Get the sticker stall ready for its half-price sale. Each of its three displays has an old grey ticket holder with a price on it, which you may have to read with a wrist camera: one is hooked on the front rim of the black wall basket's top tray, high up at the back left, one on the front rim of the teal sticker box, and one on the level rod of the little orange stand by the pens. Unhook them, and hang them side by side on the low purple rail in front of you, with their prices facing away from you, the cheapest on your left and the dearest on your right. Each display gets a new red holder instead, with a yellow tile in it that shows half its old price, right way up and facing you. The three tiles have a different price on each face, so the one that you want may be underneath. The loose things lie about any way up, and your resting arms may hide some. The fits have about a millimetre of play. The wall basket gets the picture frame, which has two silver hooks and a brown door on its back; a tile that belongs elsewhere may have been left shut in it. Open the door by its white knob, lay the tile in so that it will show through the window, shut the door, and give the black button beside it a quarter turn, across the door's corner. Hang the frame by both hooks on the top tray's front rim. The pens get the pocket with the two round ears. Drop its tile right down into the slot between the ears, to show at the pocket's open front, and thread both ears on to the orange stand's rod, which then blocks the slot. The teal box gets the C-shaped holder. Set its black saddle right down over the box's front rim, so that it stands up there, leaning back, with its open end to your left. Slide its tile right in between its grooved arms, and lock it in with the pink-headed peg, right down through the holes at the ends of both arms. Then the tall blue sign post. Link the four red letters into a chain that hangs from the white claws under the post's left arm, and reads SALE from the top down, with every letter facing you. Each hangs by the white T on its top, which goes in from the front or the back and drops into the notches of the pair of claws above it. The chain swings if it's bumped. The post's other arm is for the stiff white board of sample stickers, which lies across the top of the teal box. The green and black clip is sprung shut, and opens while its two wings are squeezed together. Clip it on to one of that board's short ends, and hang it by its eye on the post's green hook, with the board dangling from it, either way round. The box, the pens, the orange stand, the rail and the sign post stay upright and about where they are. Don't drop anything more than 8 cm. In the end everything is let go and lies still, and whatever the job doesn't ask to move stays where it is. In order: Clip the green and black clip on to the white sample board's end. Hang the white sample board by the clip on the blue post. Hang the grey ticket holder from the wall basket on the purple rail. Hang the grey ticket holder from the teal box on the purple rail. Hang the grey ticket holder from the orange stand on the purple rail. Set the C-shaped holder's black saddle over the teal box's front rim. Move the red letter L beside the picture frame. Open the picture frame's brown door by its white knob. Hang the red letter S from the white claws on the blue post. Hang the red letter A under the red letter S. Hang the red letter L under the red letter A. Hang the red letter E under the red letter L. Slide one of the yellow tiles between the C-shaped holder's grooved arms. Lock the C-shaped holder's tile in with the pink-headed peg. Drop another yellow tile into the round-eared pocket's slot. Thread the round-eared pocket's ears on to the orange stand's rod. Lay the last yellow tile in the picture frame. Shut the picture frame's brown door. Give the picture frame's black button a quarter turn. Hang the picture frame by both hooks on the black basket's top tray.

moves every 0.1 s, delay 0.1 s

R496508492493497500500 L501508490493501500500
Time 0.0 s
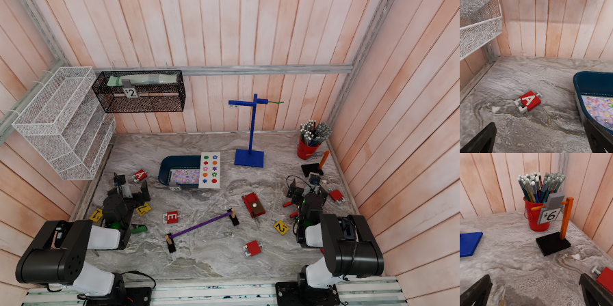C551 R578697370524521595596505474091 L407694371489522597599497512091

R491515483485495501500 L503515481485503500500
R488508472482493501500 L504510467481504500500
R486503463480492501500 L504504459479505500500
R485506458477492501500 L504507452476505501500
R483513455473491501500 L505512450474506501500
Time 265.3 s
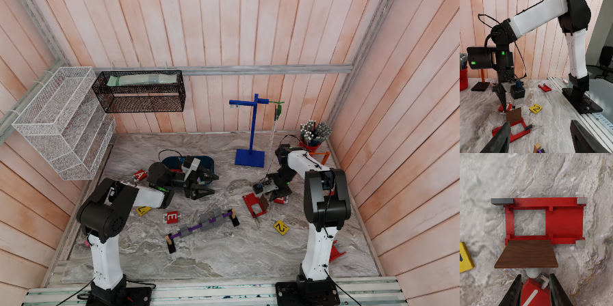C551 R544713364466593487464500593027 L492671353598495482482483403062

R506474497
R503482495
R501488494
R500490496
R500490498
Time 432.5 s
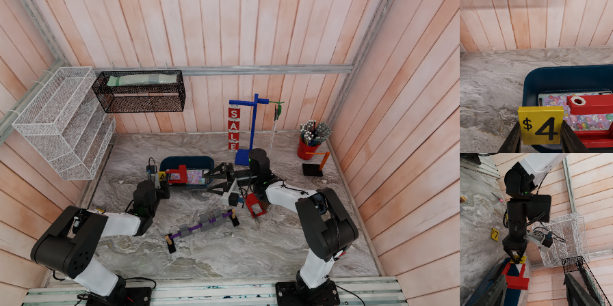C551 R482667353401506486490406532060 L432697380498533594600501502039

hold
L499499500501499499500
L498497501502498499500
L499497501
L499499500
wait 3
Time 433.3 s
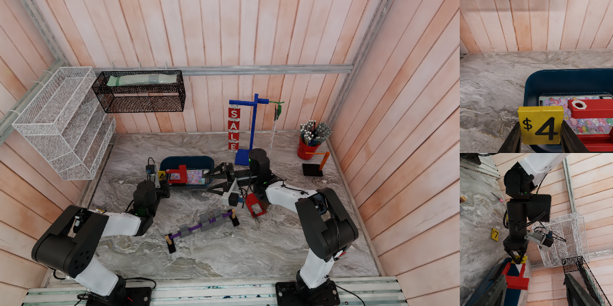C551 R482667353401506486490406532060 L432696380497532595600500503039

hold
L500501498499500501500
L500502498499499502500
L500502498
L499502498
L498502498
L498502499
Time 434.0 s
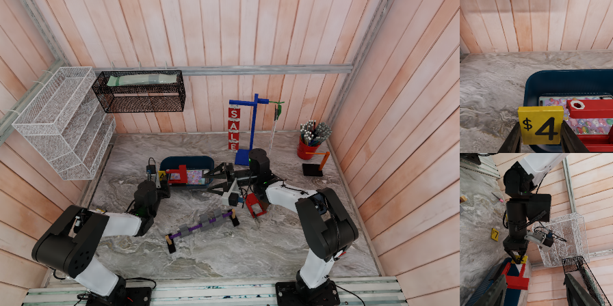C551 R482667353401506486490406532060 L432696380496531595600501504039

L499502499
L499502499
L499502499
hold
hold
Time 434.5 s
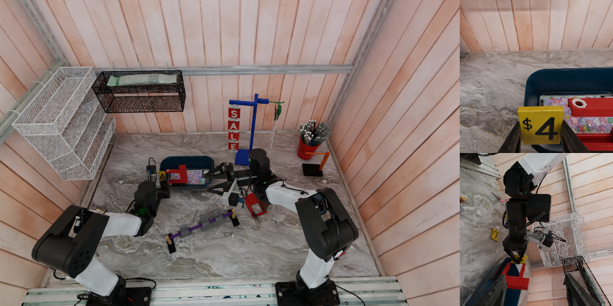C551 R482667353401506486490406532060 L432696380495532595600501505039

hold
L501500499
hold
L502500499
L503500499
L505499500
L505499500
L505499500
L505499501
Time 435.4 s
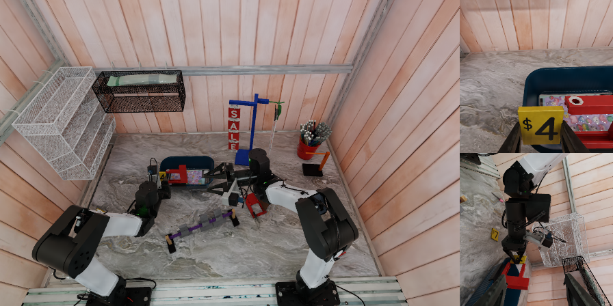C551 R482667353401506486490406532060 L432697380495532594600502505039

L505499501
L505499502
L506499502
L507499502
L507499502
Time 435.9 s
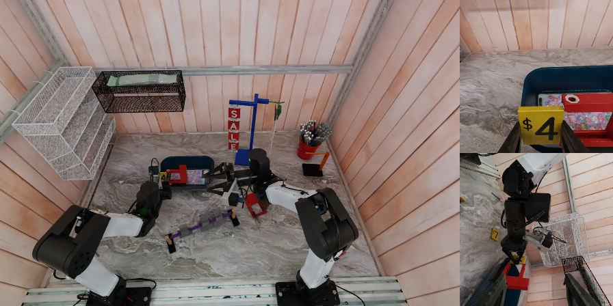C551 R482667353401506486490406532060 L433697379494532594600503505039

L507499503
L506499503
L506499504
L505498504
L505498504
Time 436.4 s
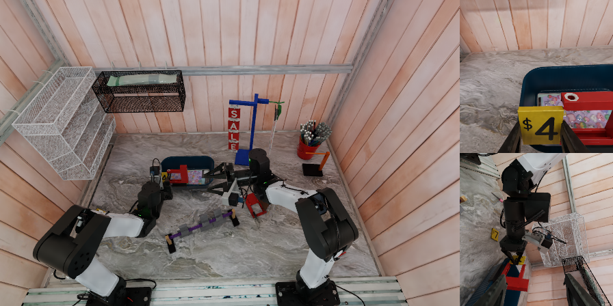C551 R482667353401506486490406532060 L434697379494532594600503505039

L505498504
L505498503
L505498503
L503499502
L502500501
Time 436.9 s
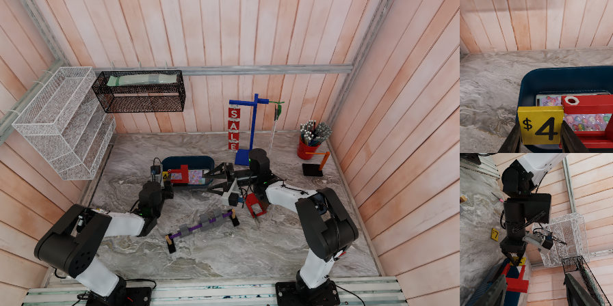C551 R482667353401506486490406532060 L435696380495532595600503505039

hold
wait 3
L498499500
L496499501
L495499501
L495498500
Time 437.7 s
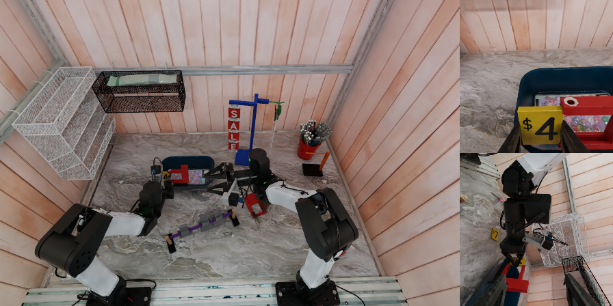C551 R482667353401506486490406532060 L435697380495532595600502504039

L496498500
L496498500
L498498499
L500498499
L501498499
L501498500
L501498500
L502498500
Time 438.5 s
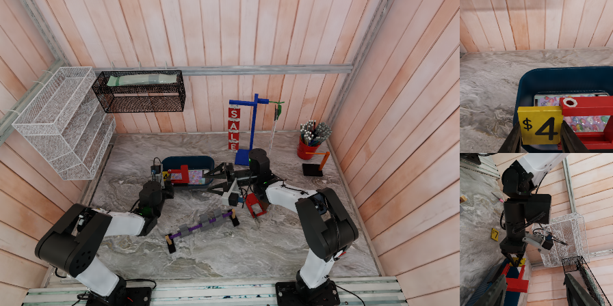C551 R482667353401506486490406532060 L436697380496532595600502504039

L502498500
L502498500
L502499500
L501500500
hold
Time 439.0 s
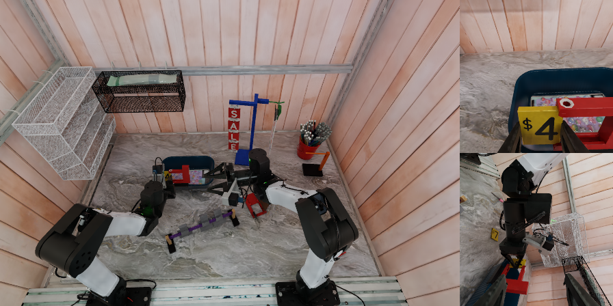C551 R482667353401506486490406532060 L438696380497532595600501503039

L498501500
L497501500
L497501500
L498500500
hold
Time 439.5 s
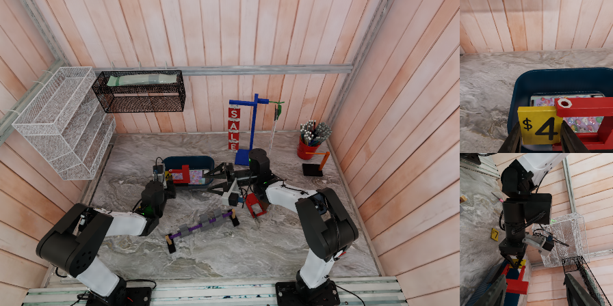C551 R482667353401506486490406532060 L438696380496532595600501504039

hold
hold
hold
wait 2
L500499500501499501500
L500499499501498503500
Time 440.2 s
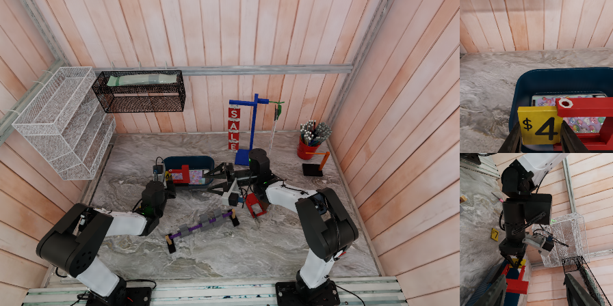C551 R482667353401506486490406532060 L437696380495532595600502505039

L502499499501498503500
L503499500
L504500500
L504500501
L504501500
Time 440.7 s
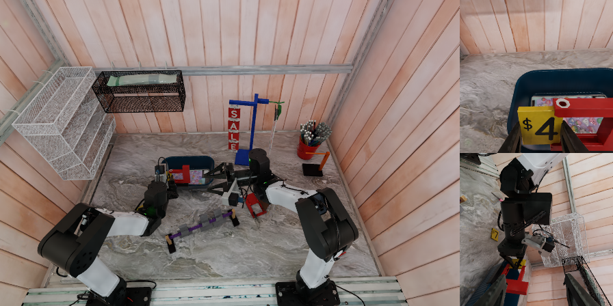C551 R482667353401506486490406532060 L439696380493531595600504506039

L505501501
L505502500
L505502500
L505502500
L504502500
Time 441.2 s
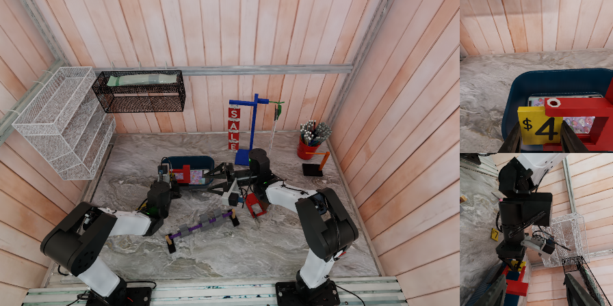C551 R482667353401506486490406532060 L441695380493531595600504506039

L504502501
L504502501
L503502500
L501502500
hold
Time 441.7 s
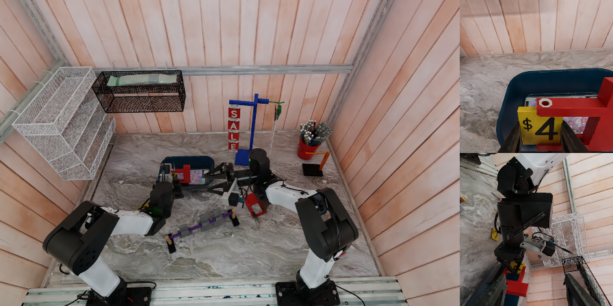C551 R482667353401506486490406532060 L443696380493531595600505506039

hold
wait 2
L500501500499500500514
L500501500500500500507
hold
hold
